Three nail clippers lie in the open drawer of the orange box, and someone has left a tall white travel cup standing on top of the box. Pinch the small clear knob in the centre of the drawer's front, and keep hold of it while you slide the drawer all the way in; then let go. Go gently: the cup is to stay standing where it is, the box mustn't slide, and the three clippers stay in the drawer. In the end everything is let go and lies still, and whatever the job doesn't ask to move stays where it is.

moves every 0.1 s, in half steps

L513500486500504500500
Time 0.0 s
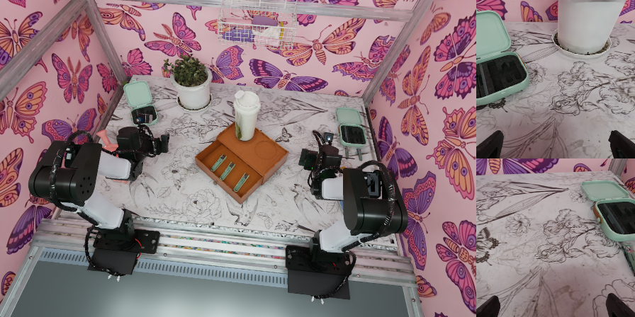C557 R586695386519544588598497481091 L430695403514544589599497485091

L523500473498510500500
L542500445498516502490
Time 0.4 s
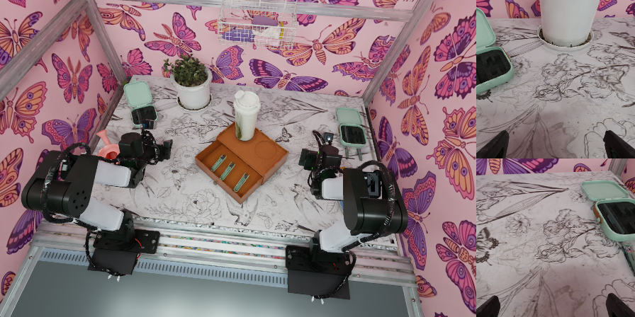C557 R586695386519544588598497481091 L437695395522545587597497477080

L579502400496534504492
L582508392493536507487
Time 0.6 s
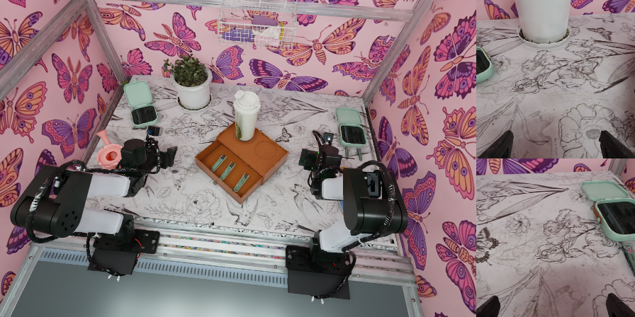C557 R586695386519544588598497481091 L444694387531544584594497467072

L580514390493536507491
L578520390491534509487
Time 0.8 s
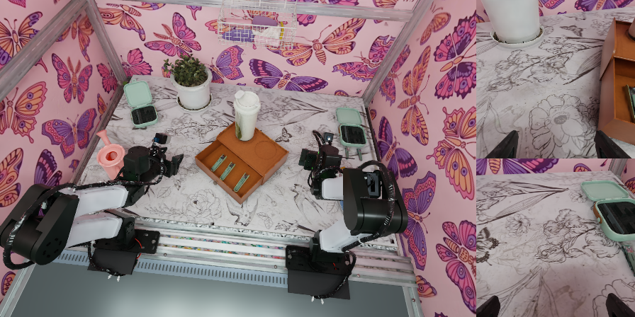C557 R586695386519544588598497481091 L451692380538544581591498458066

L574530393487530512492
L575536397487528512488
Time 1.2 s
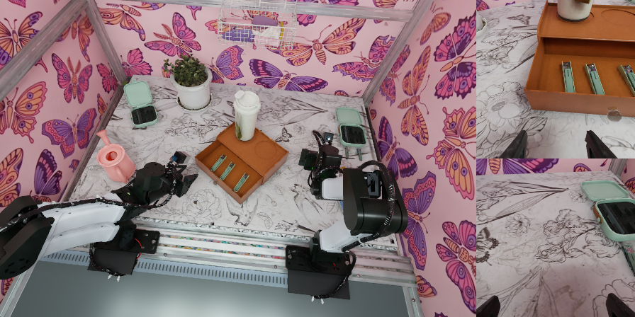C557 R586695386519544588598497481091 L469695360556548567577500436049

L561534431491516509500
L551526456494504505500
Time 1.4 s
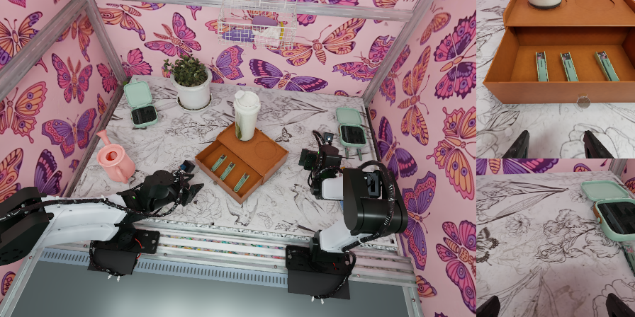C557 R586695386519544588598497481091 L474699352559553561571500430047

L551516474500498500500
L544494497505492491500
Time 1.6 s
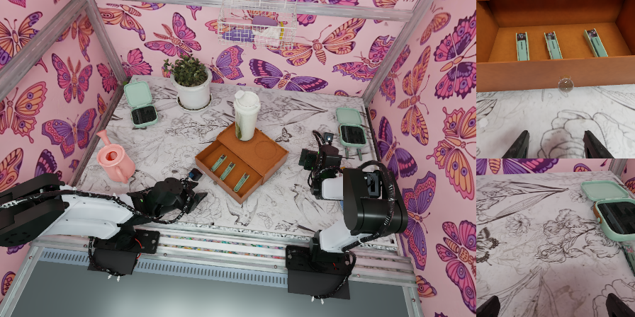C557 R586695386519544588598497481091 L477705348557559557569502428047

L541478509509488487500
L530462519510488483500
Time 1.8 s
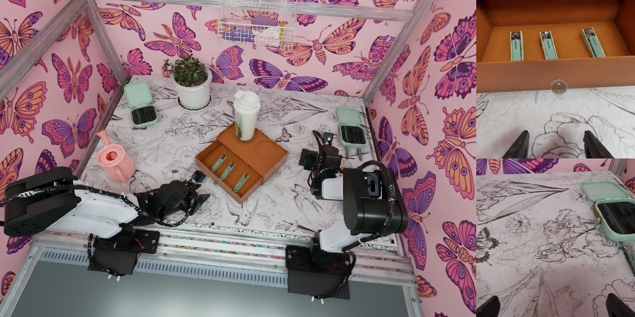C557 R586695386519544588598497481091 L480705348557558558571502429047

L522466516508490485500
L512474515505492487500
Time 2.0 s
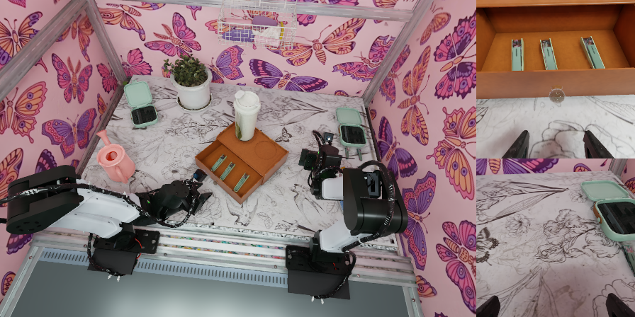C557 R586695386519544588598497481091 L481704349557556560572502430047

L509480511503494492500
L509482509503496492500
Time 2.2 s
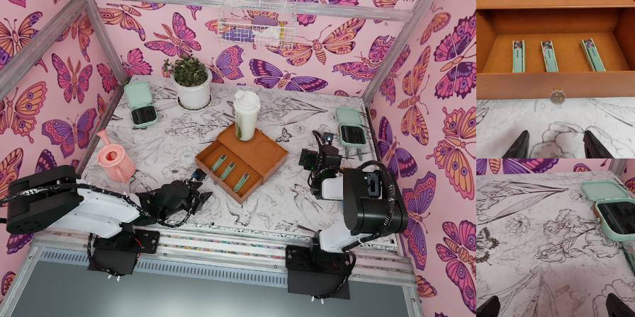C557 R586695386519544588598497481091 L481703349557555560572501431047

L509482509503496494500
L507486507503498494500
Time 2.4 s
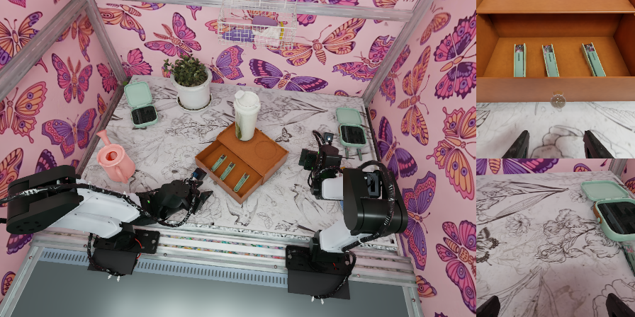C557 R586695386519544588598497481091 L481702349557554561573501431047

L505490506
L502496502
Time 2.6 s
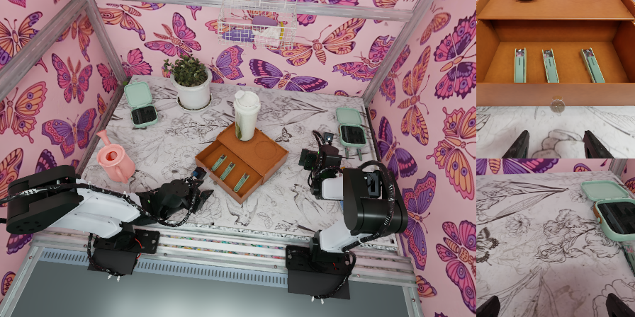C557 R586695386519544588598497481091 L482701350558553562573500432047

hold
hold
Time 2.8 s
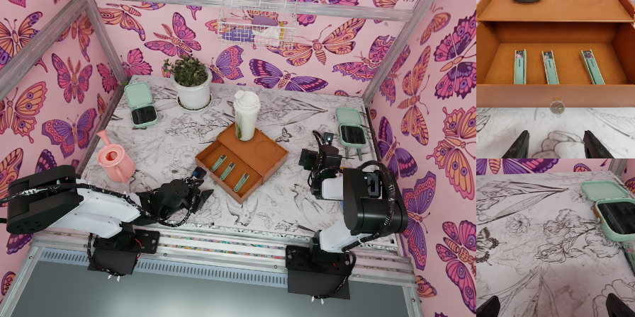C557 R586695386519544588598497481091 L482701350558552562573500432047

hold
hold
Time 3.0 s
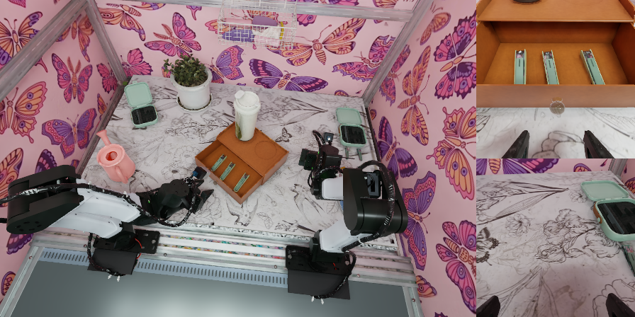C557 R586695386519544588598497481091 L482701350558552562573500432047

hold
hold
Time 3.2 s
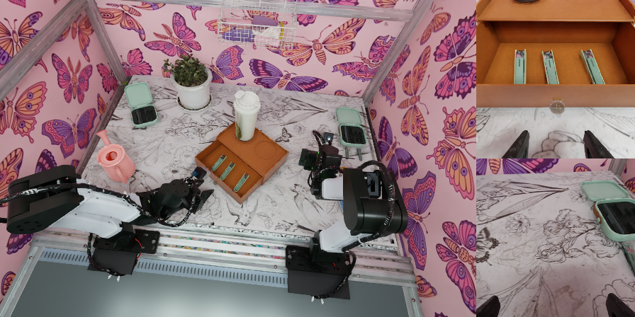C557 R586695386519544588598497481091 L482701350558552562573500432047

hold
hold
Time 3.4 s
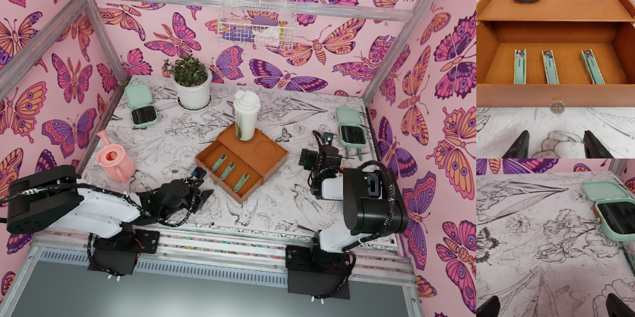C557 R586695386519544588598497481091 L482701350558552562573500432047

hold
hold
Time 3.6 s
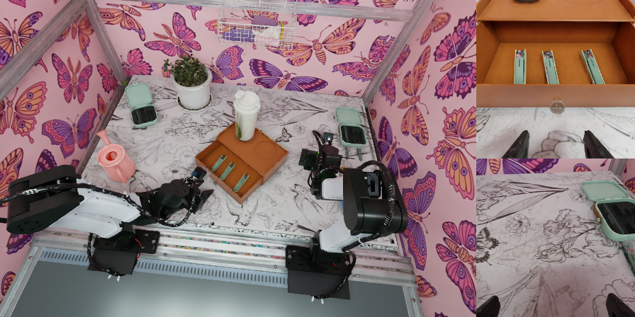C557 R586695386519544588598497481091 L482701350558552562573500432047

hold
L507510509
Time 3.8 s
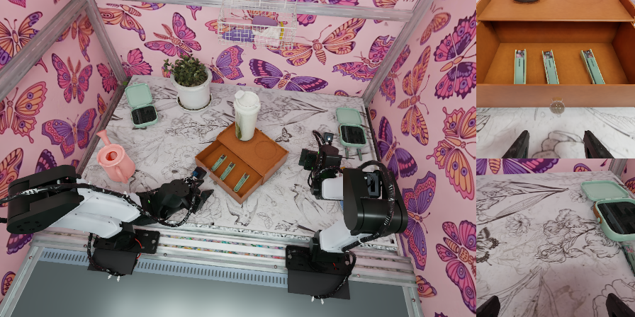C557 R586695386519544588598497481091 L482701350558552562573500432047

L516516518
L523518524
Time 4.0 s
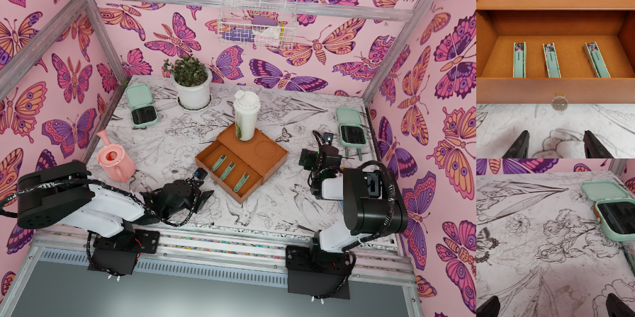C557 R586695386519544588598497481091 L482705351556556562574501432047

L527502523
L531488521505502491500
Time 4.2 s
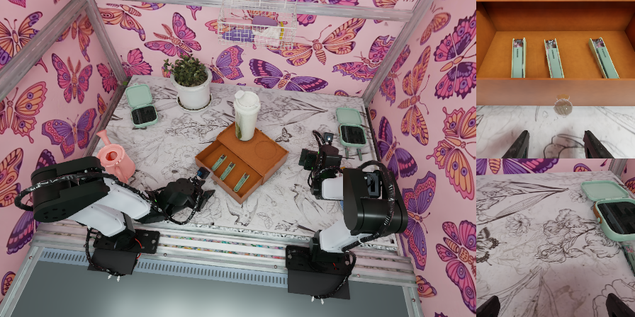C557 R586695386519544588598497481091 L483707353555556562574501433047

L528486517505504491500
L526490517503504494500
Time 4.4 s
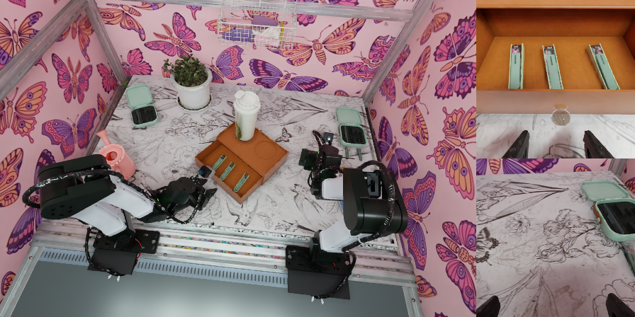C557 R586695386519544588598497481091 L485706354556555562574500433047

L522496516504502496500
L520498514
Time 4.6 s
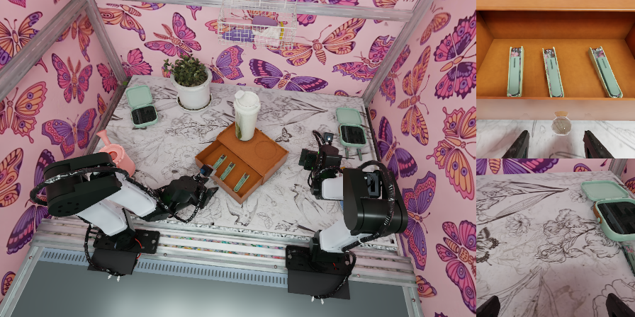C557 R586695386519544588598497481091 L486707355556554562574500433047

L519498512
L515494510
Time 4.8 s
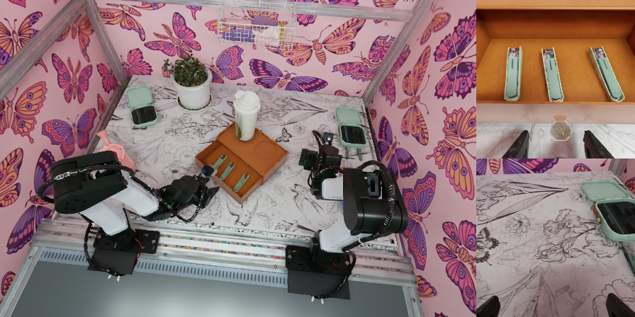C557 R586695386519544588598497481091 L486707355556554562574501433047

L511492507
L509492505
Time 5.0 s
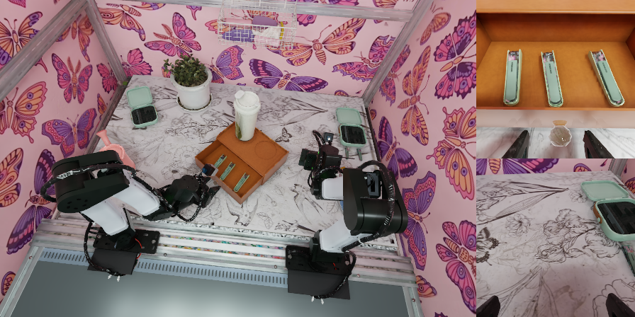C557 R586695386519544588598497481091 L487707356557554563574500433047

L506496503
L504496504
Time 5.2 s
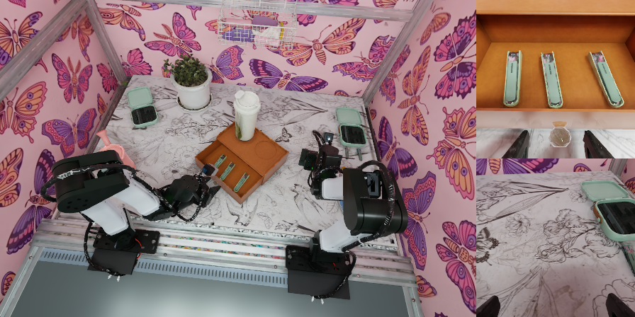C557 R586695386519544588598497481091 L487707356557553563574500433047

L504498504
L504496502
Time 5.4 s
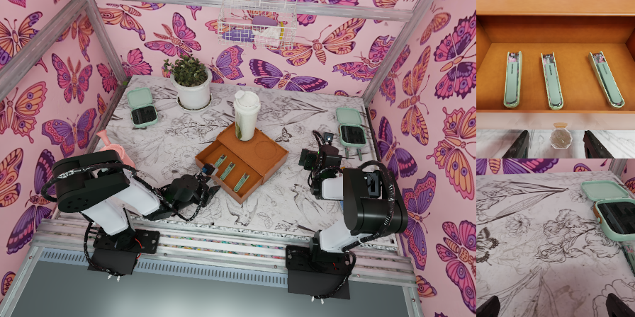C557 R586695386519544588598497481091 L487707356557553563574500432047

L504498500
hold
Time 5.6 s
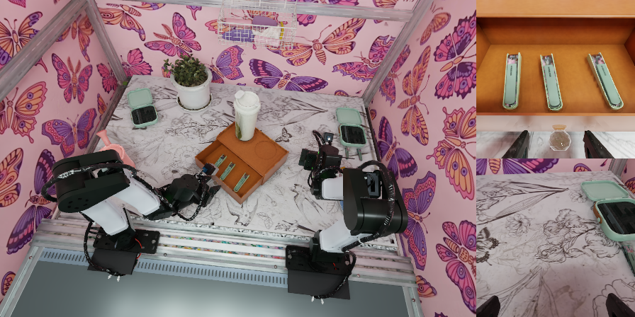C557 R586695386519544588598497481091 L488706357558553562573500432047

hold
hold
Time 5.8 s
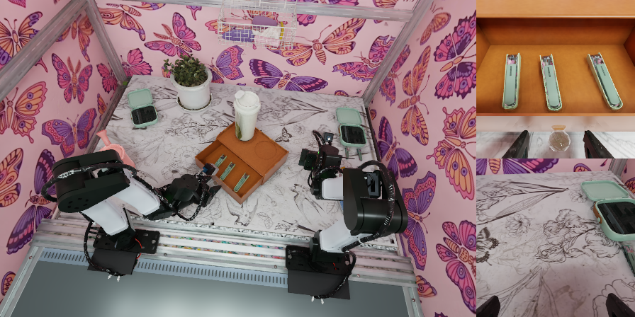C557 R586695386519544588598497481091 L488706357558553562573500432047

hold
L500500500500500500495
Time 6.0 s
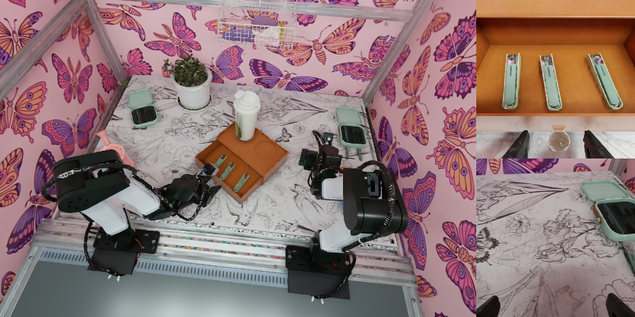C557 R586695386519544588598497481091 L488706357558553562573500432045

L500500500500500500495
L500500500500500500492
